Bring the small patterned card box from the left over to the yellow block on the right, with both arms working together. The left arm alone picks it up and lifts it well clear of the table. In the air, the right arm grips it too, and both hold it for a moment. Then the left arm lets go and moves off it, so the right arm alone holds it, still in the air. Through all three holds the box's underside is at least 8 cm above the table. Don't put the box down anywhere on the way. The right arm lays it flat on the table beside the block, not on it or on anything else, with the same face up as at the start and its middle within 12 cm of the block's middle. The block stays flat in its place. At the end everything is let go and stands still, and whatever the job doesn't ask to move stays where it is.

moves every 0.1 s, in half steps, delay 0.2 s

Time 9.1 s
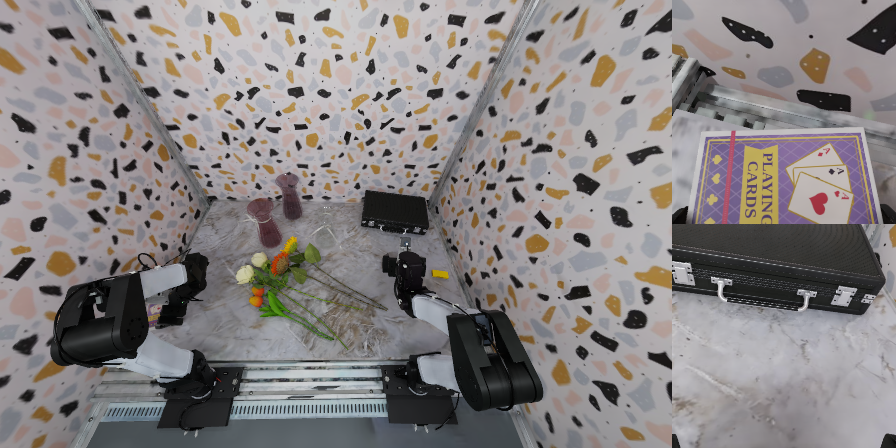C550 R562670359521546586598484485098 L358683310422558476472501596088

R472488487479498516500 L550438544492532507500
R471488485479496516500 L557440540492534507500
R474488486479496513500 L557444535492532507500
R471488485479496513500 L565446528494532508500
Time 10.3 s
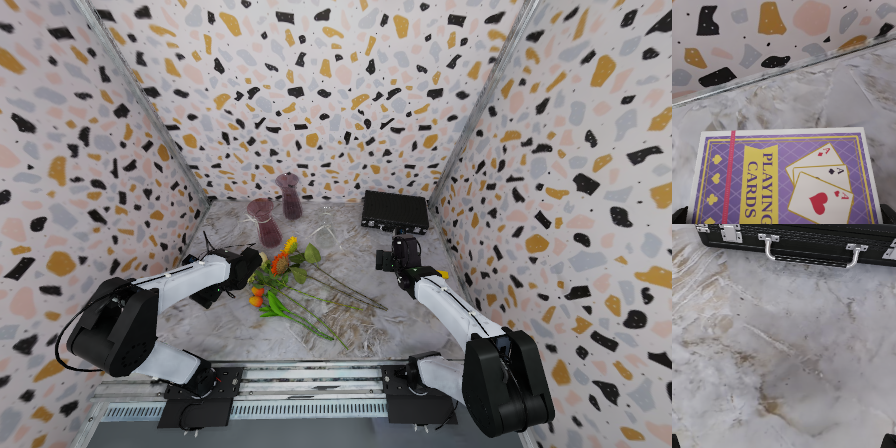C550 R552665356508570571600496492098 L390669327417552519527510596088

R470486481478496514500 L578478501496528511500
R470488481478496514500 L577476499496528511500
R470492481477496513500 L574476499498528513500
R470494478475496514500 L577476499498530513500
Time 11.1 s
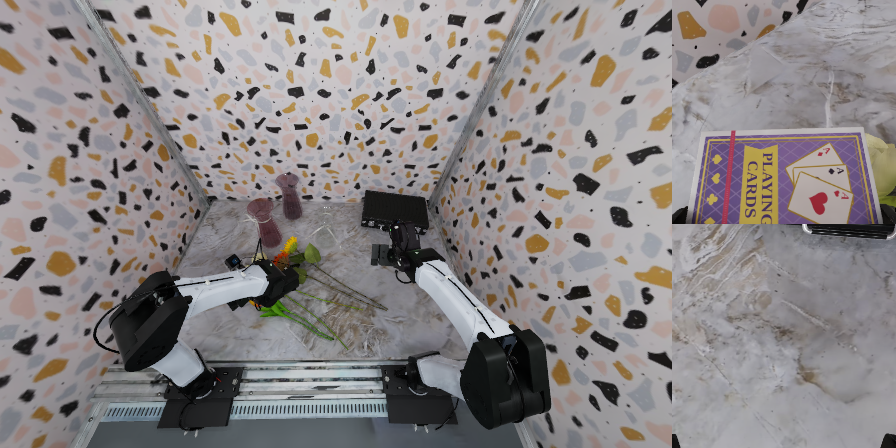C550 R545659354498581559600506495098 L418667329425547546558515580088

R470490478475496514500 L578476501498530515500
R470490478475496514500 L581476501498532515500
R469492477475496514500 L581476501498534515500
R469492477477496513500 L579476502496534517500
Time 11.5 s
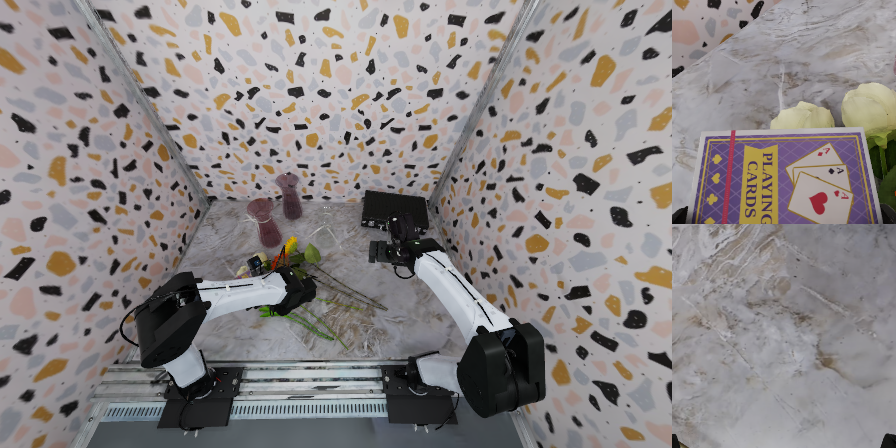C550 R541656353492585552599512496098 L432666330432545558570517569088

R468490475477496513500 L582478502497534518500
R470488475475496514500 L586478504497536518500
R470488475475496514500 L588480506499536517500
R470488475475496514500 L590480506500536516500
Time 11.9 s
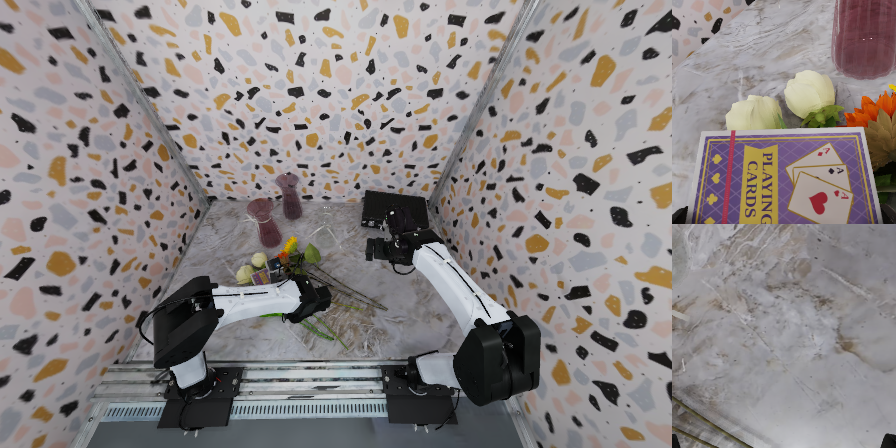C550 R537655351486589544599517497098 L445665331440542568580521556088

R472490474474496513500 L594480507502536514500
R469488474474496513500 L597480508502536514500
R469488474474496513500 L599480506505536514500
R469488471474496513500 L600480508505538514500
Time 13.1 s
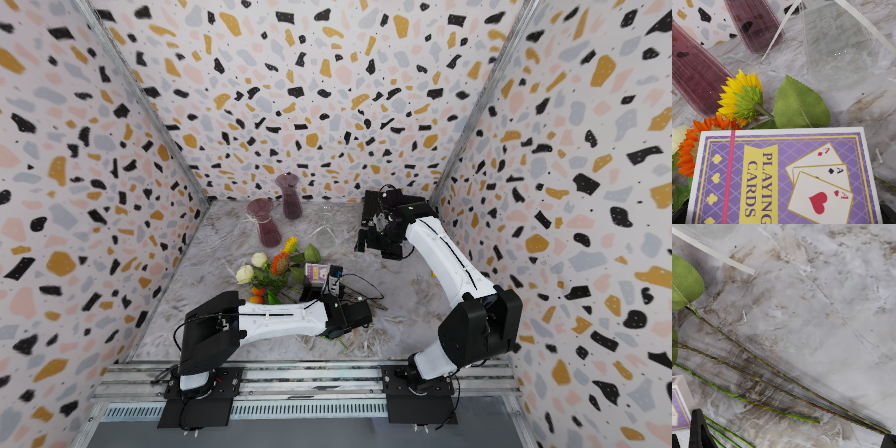C550 R527648348470593520595532496098 L486664333476535591592537510088

R477488477480496510500 L588478503508526503500
R479492473480496510500 L579476502507520499500
R483492472481498509500 L571478502506512498500
R482492476483498507500 L569480500506510495500
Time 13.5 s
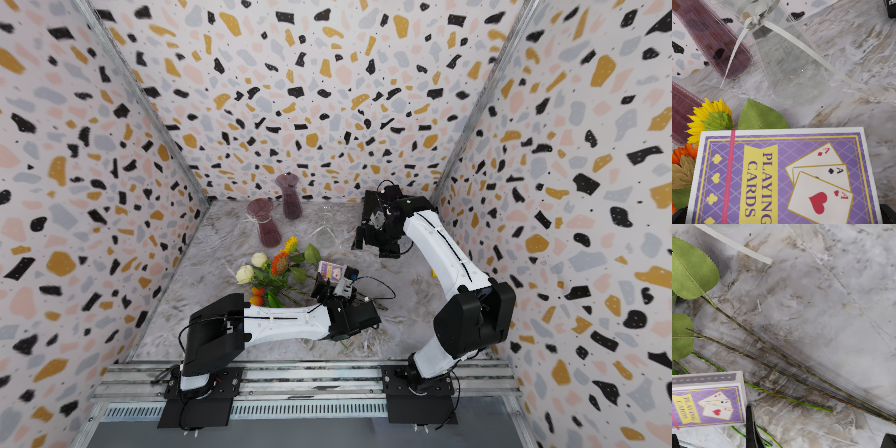C550 R524646348466593515593535496098 L496663334486533594591542499088

R483492478484498506500 L562480498506508495500
R484494479484498506500 L551480495506508495500
R486494481486498505500 L544480496505506493500
R487494482486498505500 L540480497505504493500
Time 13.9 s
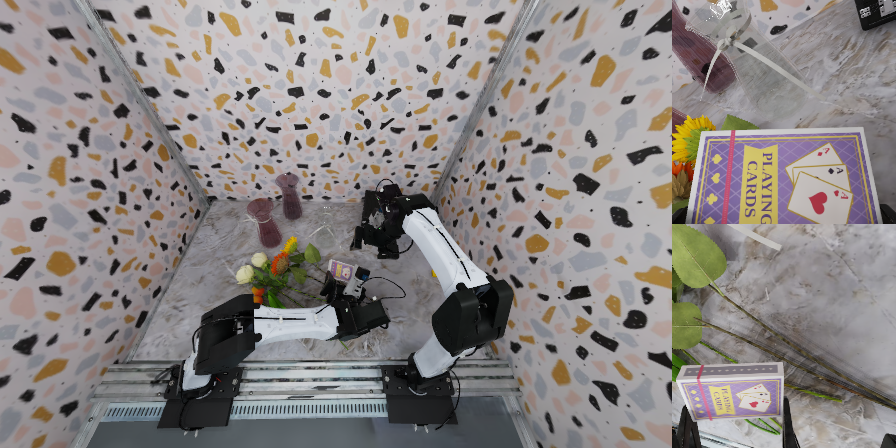C550 R523645346463592511593537495098 L504663335490531594590544495088

R488494481486498505500 L540480497503504492500
R488494481486498505500 L539480495503504492500
R488496481486498505500 L537482494503504495500
R490496482488498505500 L532484493503504495500
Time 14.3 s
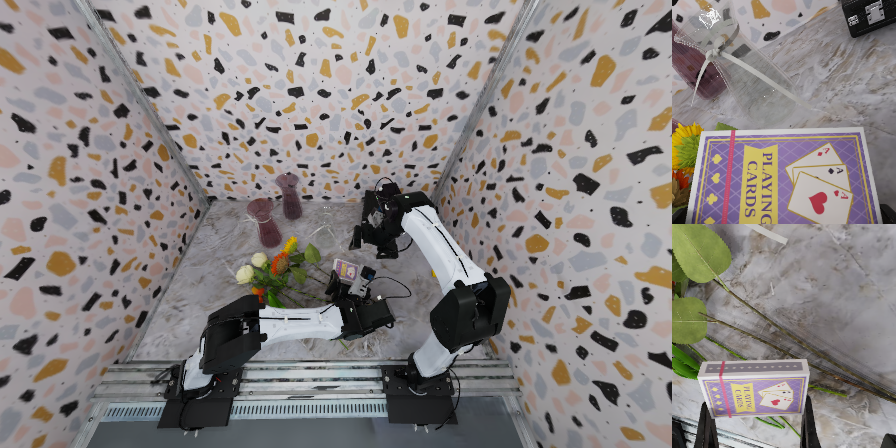C550 R522645346462592508592538495098 L507663335491531595590544494088

R491498484490500504500 L525486492503504495500
R491498484490500504500 L519486491502502496500
R494498484491500502500 L517486493503502495500
R494498484491498502500 L517486493503502495500
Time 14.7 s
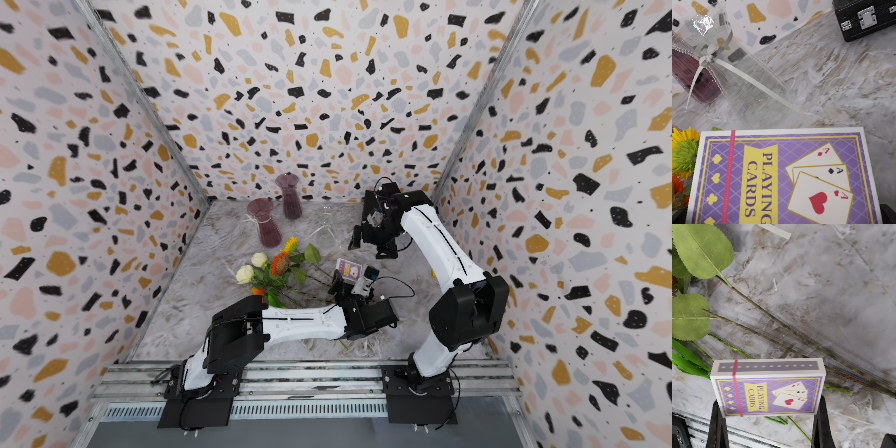C550 R521644346461592507592539494098 L509662336492531595589544493088

R494498487491498502500 L516486491502502493500
R495498491 L515486492502502493500
R498500494 L510488496503502495500
L503494500
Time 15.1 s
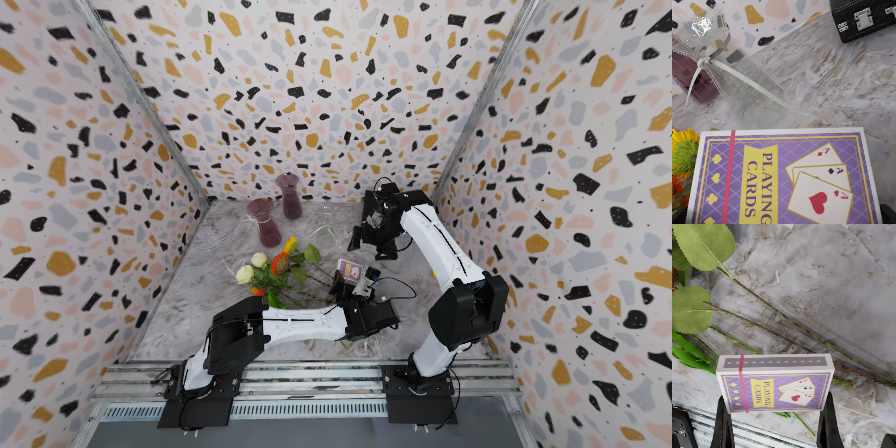C550 R521644344460592504591540494098 L511662335493531595590544493088

L501496502
hold
hold
hold
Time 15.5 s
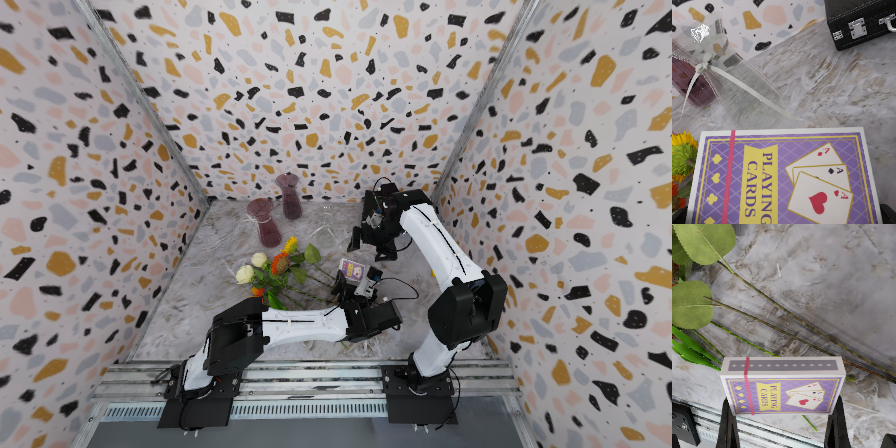C550 R520644344460592502591540493098 L512661334494530595591542493088

hold
L496502501
L496502501
hold
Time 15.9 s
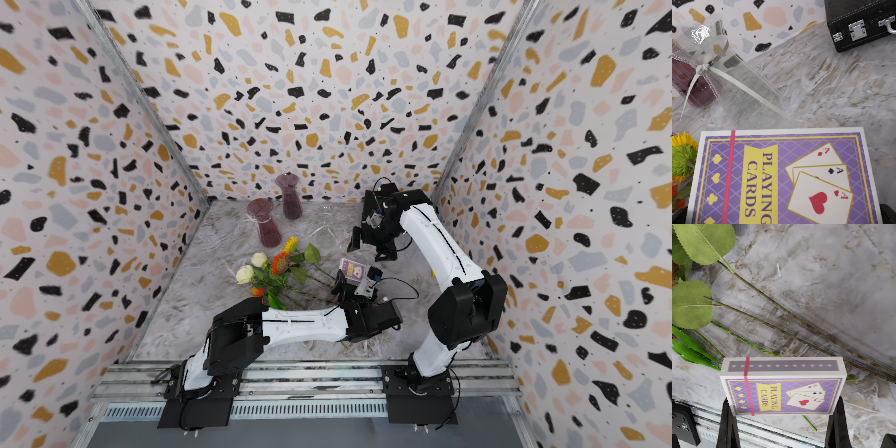C550 R520644344460592502591540493098 L512661335494530595591542493088

hold
L500496500
L500496500
L500496500
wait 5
R496512501
R492522499501502502500
R483544493
R478554487503502503500
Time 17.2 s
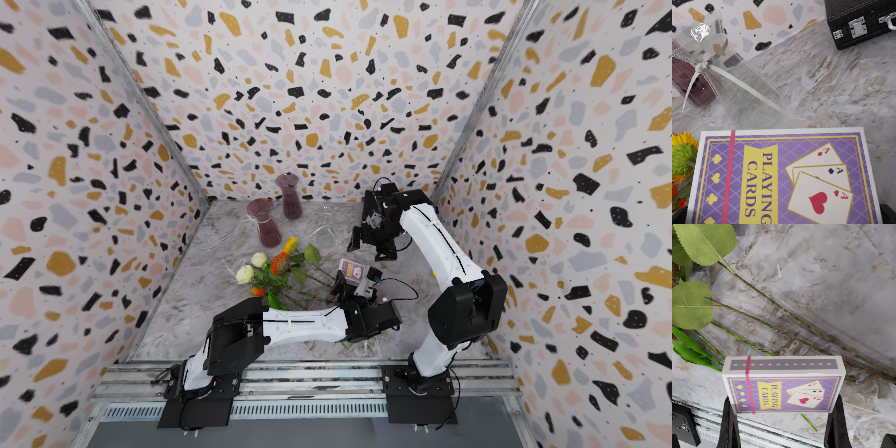C550 R520644344460592502591540493098 L512661334494530595590543493088

R478544490505502503500
R479528497510502505500
R481514503512504505500
R484514500510502505500
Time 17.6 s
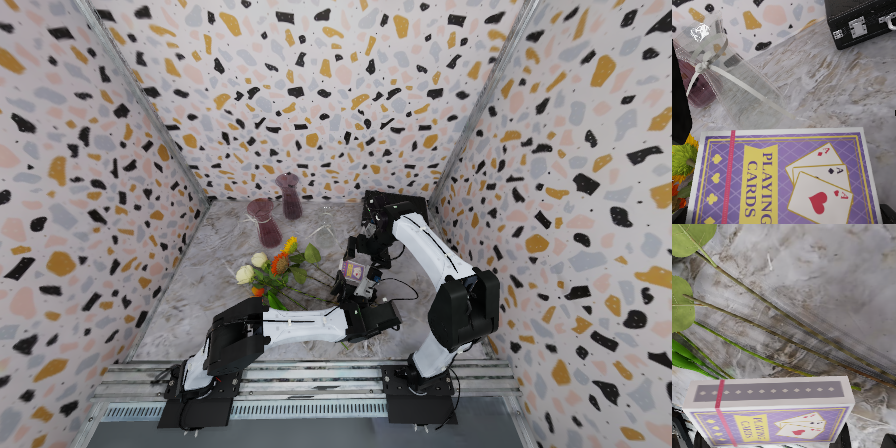C550 R517655341460592499591540492098 L512661334494530595590543493088

R487510498507502505500
R490508498507502505500
R493502498505502503500
R492502497505500503500
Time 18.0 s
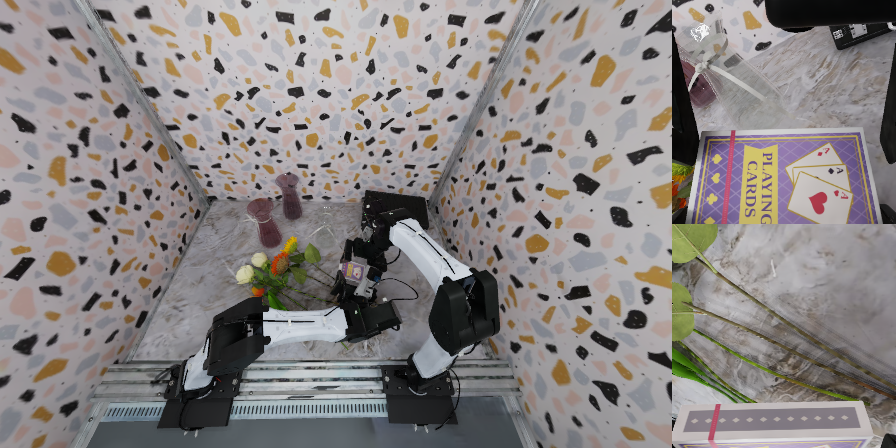C550 R515658342459591501591541492098 L512661334494530595590543493088

R490502495
R491508492
R494504490
R496498493
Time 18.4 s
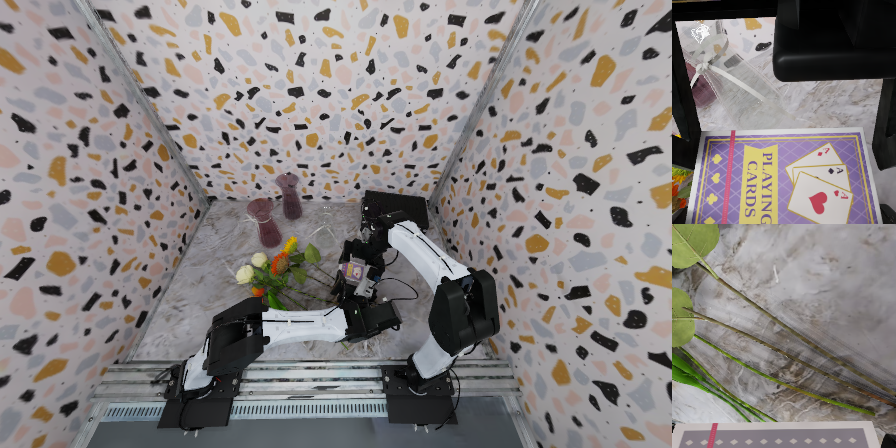C550 R514660342459591503591541492098 L512661334494530595590542493088

R499494493
R499494493
R501494492
R501492492503500500495
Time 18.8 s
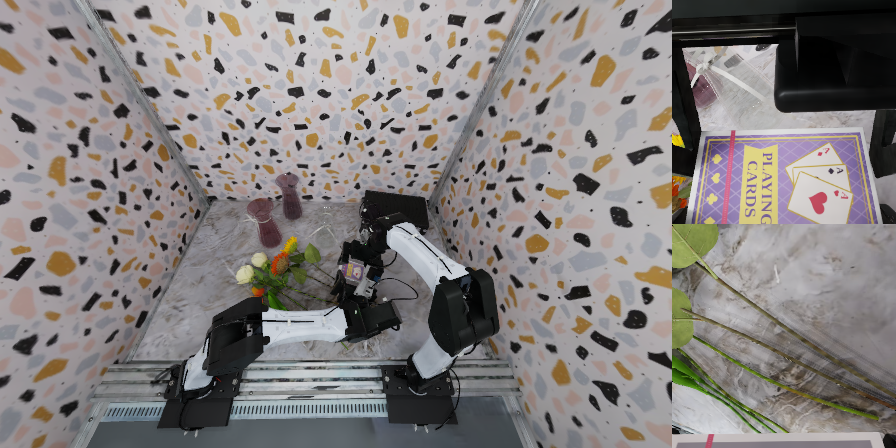C550 R513661342458591503591542492098 L512661334494530595590542493088

R499492493501500502495
R500494497501500502490
R500500497500500500490
R502504499500500500490
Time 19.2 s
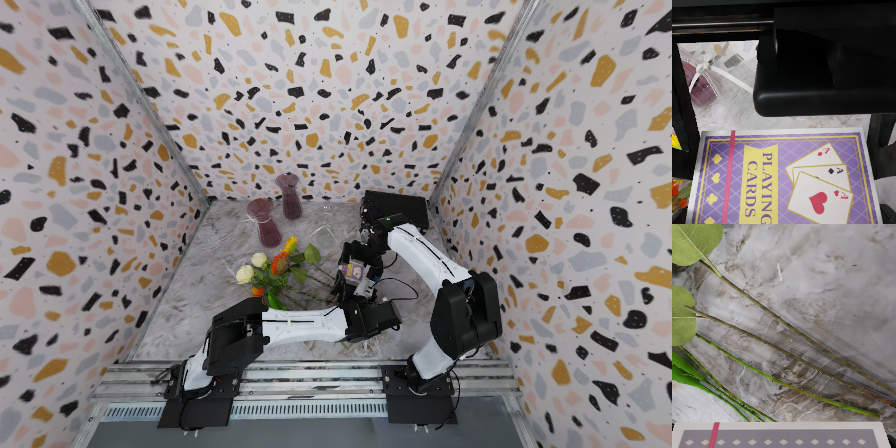C550 R513660341458591504590542493092 L512661334494530595590542493088

R502502499500500500490
R502502499499500498495
R502502499499500498495
R502502499499500498495
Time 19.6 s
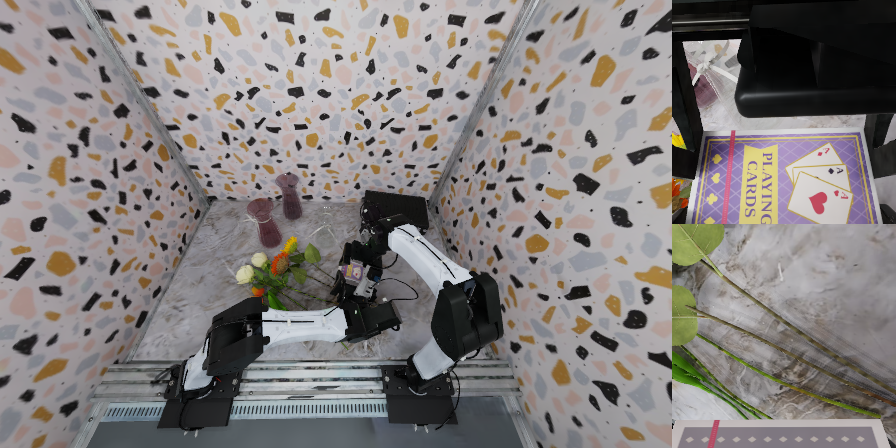C550 R513660341458590504590543493088 L512661334494530595590543493088

R500502500500500500505
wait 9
L502498499499500498514
L500498500499498498511
L500500500500498500508
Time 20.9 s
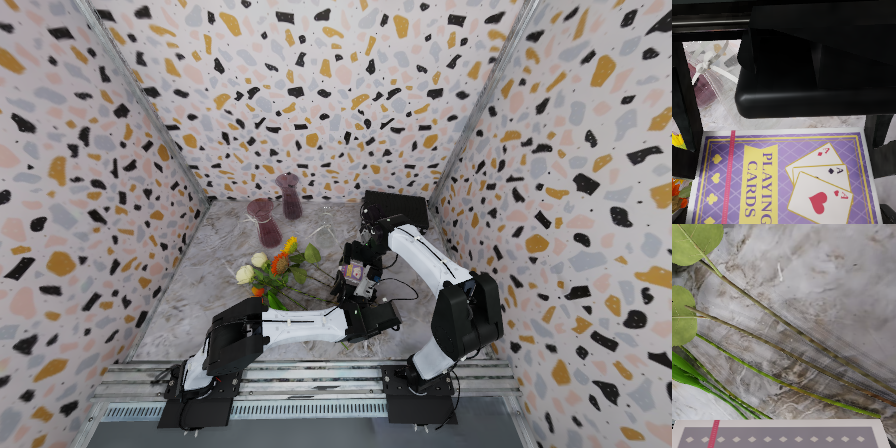C550 R513661341458591504590542493088 L512661334494530595590543492090

R498494504 L497506500
R498494504 L493512498
R498494504 L493512498
R500494506 L491514481
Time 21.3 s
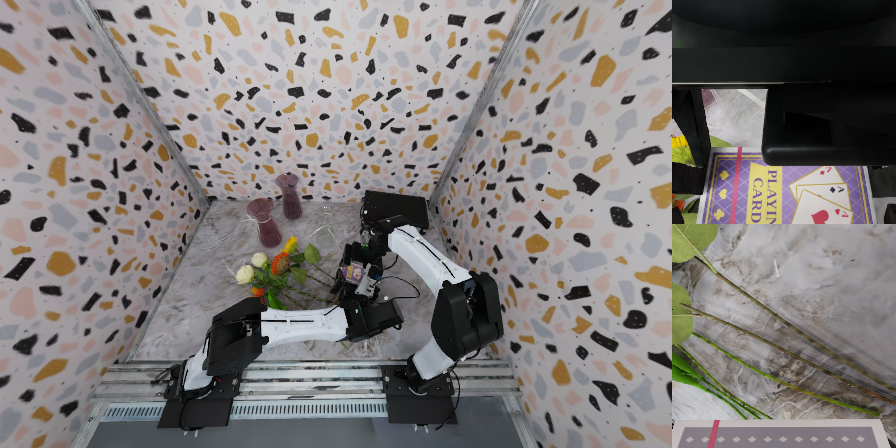C550 R513661340458591503590542492088 L513659335495529595591540493098

R498494504 L492514467
R498494504 L481514442
R498494504 L474512425
R498494504 L469510434
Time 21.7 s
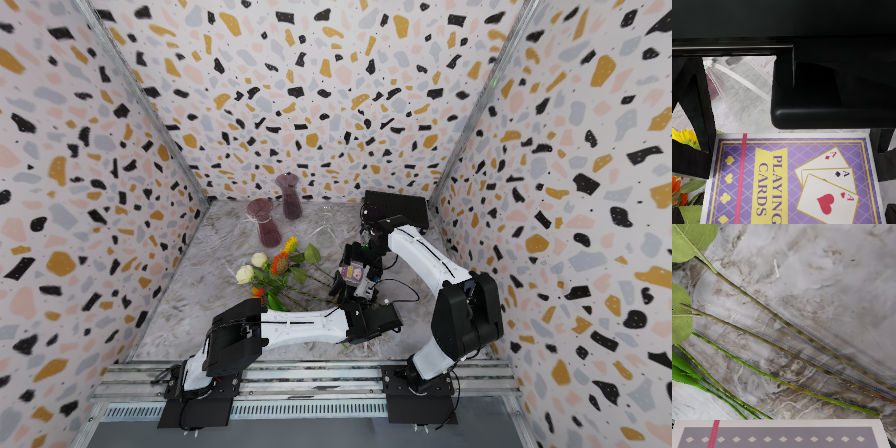C550 R513661340458591503590542492088 L512660332494530595591541493098

R498494504 L441504451
R500496503 L417498466
L416494478
L448490490
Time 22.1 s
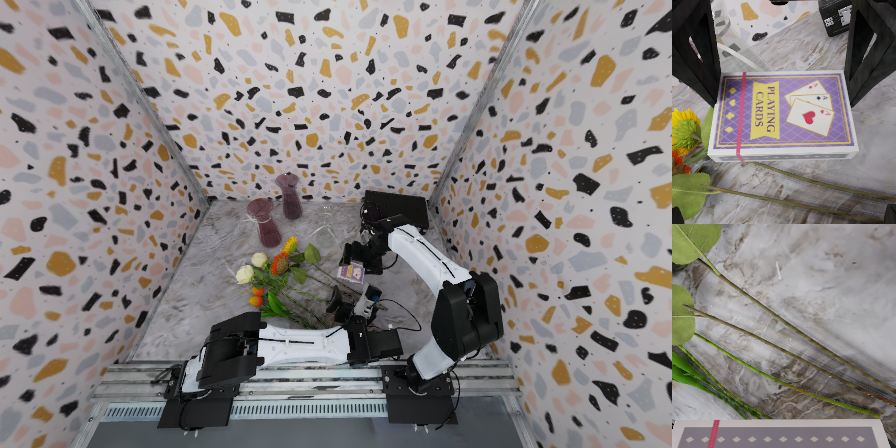C550 R513661341458591504590542492088 L508662321496531595591541491098

L475496496
R517502504 L487506498
R534502508 L489508499
R557506511 L489508499501500507500
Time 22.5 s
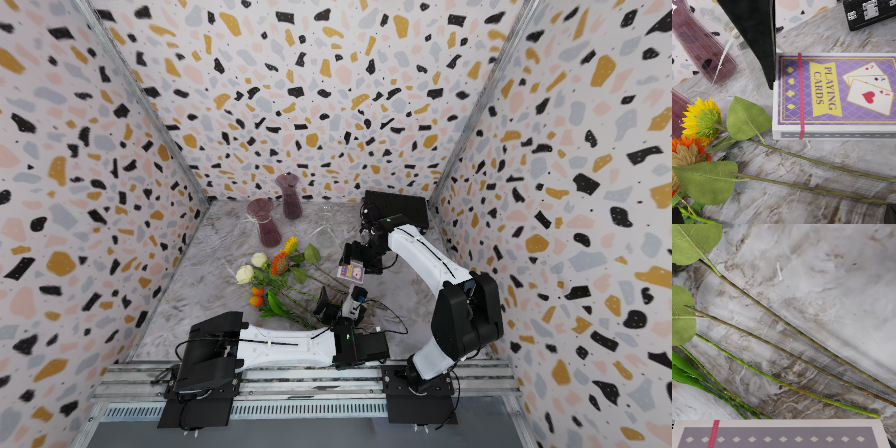C550 R513661341458591504590542493088 L501660319494530595592539493098

R580510512 L489508499501500507500
R585512508 L490508498501500507500
R585516503492498497500 L494502500
R582522497486498493500
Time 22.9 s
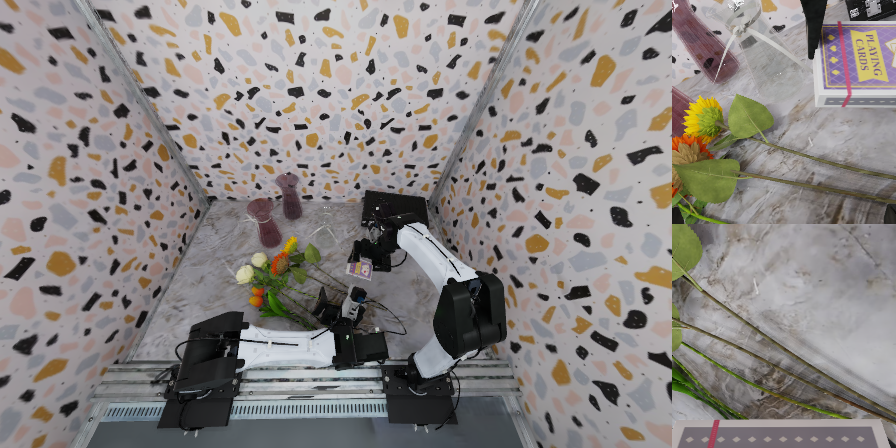C550 R523661344458591507590542492088 L500660319494530595591540493098

R582524497482498492500
R558524497483496493500
R563528493484498490500
R572530488481500487500
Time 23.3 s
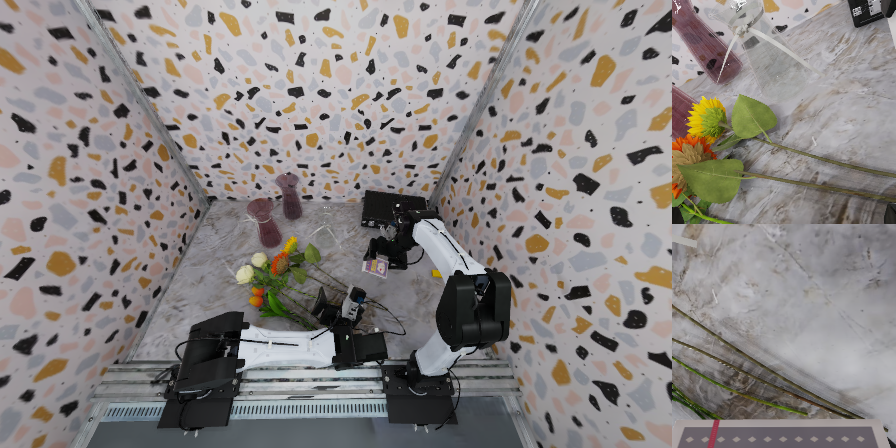C550 R536661346461592506591540489088 L499660319493530595591541494098

R587534490477502486500
R570530489481502487500
R569532485478502487500
R572534479477502486500
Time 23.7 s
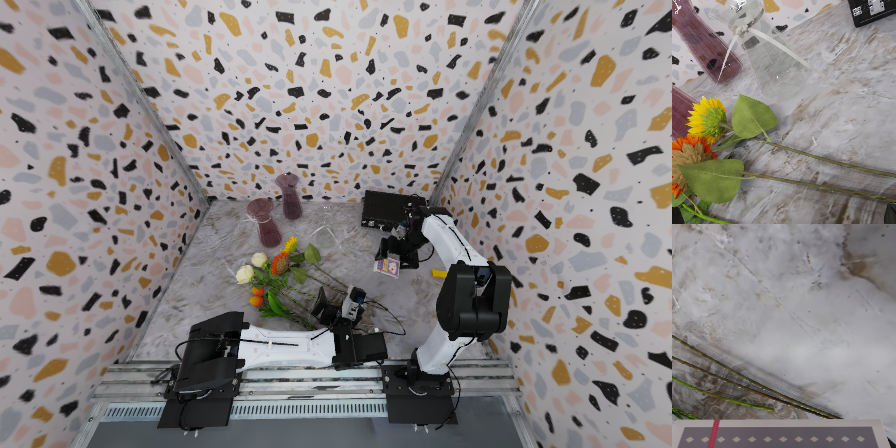C550 R547664348465594502593535485088 L499660319493529595591541494098

R585536481474502486500
R571534480478502487500
R568534475478502487500
R570536470475502487500
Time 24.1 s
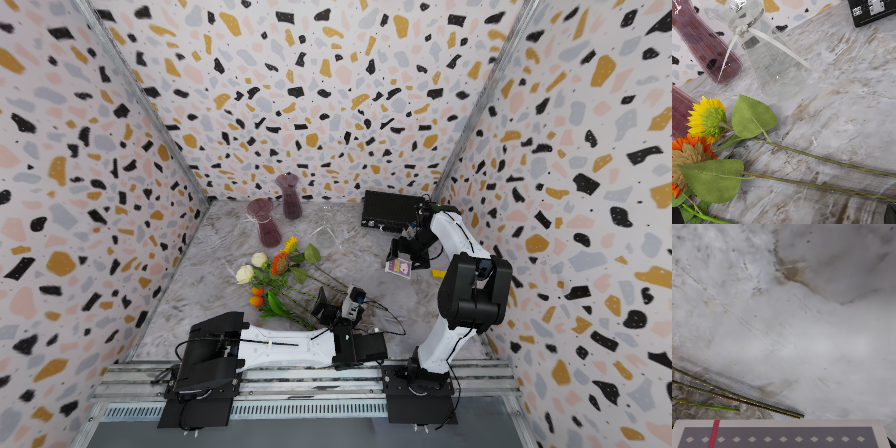C550 R558667348471596497594528480088 L499660319493529595591541494098

R583542470474504486500
R567538473477504489500
R566540466477502489500
R567540465474502488500
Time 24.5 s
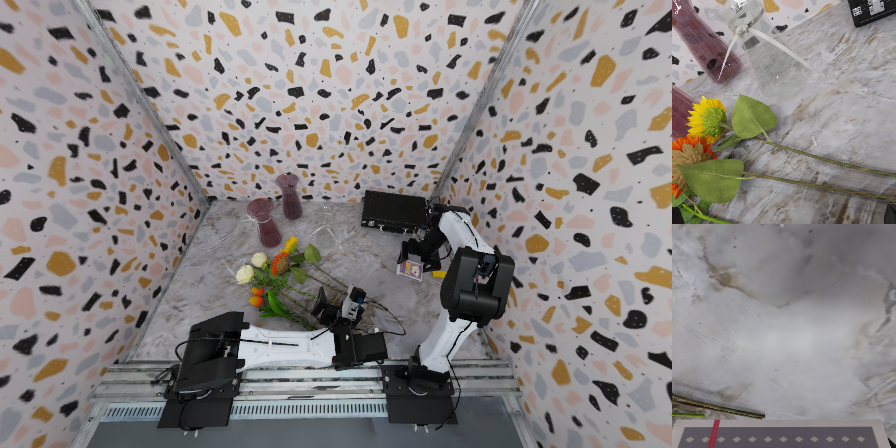C550 R568670347477597493595521476088 L499660319493529595591541494098

R579546462472504487500
R563540466475504490500
R562544461475502490500
R562548464475502487500
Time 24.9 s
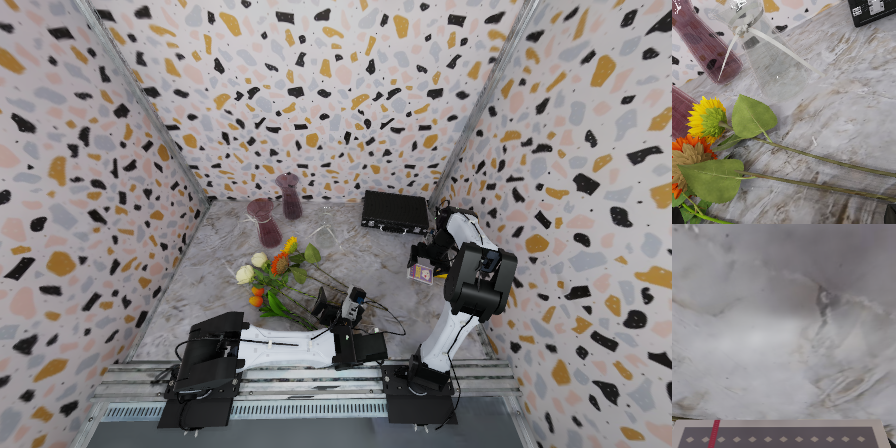C550 R579675345482598487595514472088 L499660319493529595591542494098

R570556465472504487500
R559548470477504489500
R545552476482502492500
R531552481485500495500
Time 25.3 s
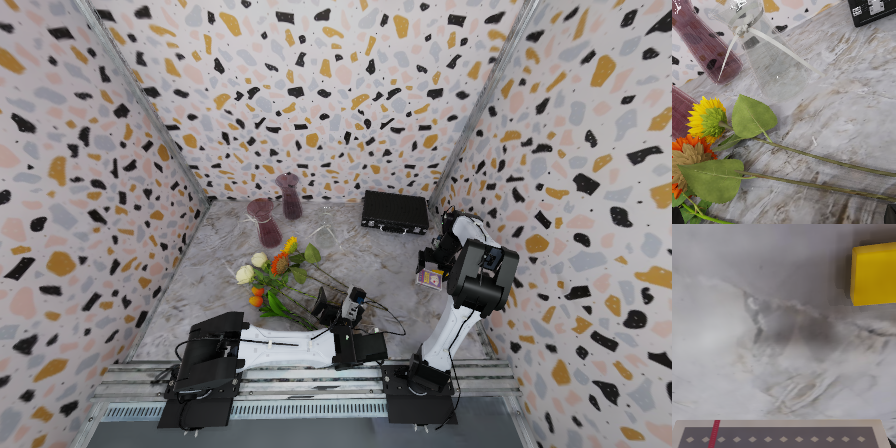C550 R588680343487597480595506469088 L499660319493529595591542494098

R527558482486500496500
R523560477485500498500
R516546475485500498500
R510542472484500500500
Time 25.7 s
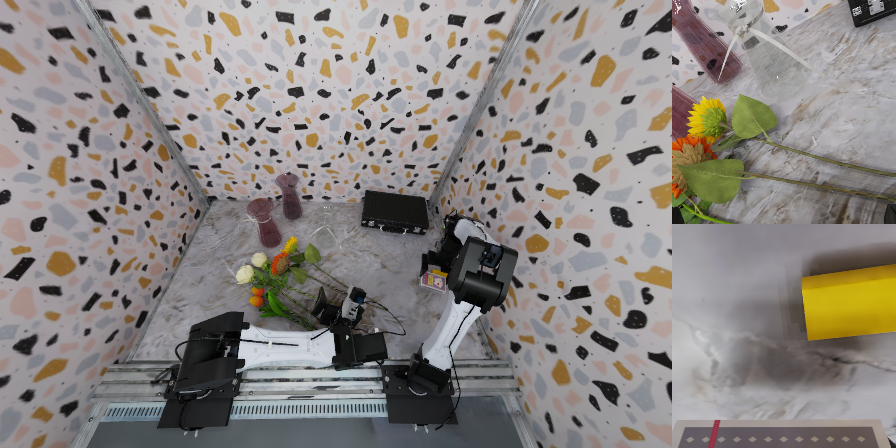C550 R592686343490597478595502468088 L499660319493529595591542494098

R505542472484500500500
R503546470484500503500
R503546468484500503500
R502542466484500503500
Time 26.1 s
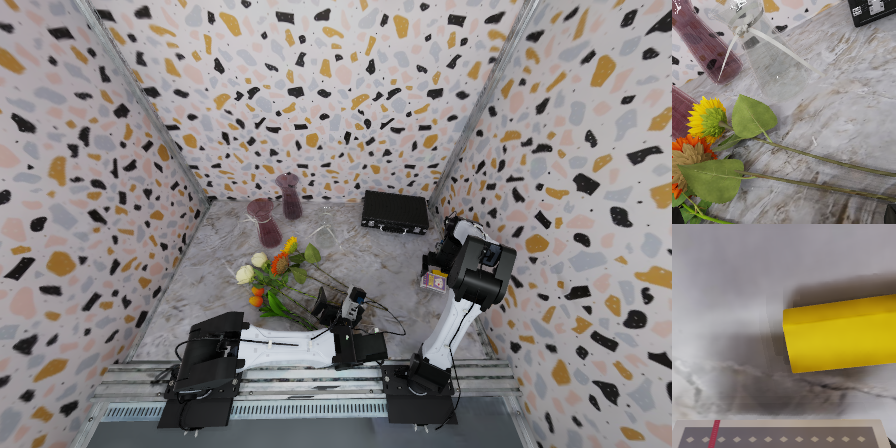C550 R594689344492597479595501468088 L499660319493529595591542494098

R501540465484500503500
R501540467484500503500
R499538466484500503500
R499534466483500505500
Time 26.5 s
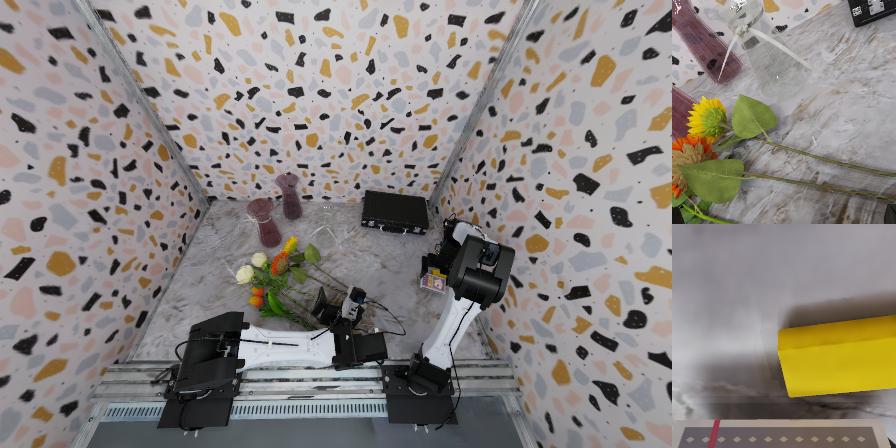C550 R595692345492598479595501468088 L499660319493529595591542494098

R499530463483500505500
R498526464484500503500
R498524464484502503500
R498524464484502503500
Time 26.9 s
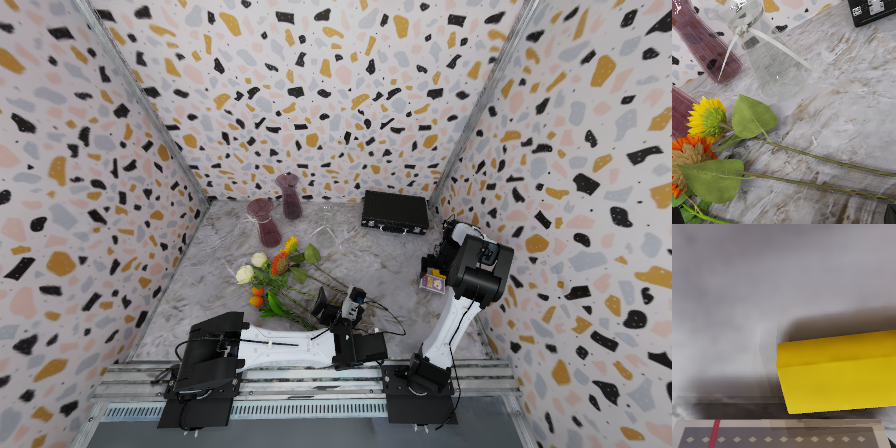C550 R595693345492597479595501468088 L499660319493529595591542494098

R499520469484500503500
R497514476489500502500
R497510481491500502500
R495508483491500502500
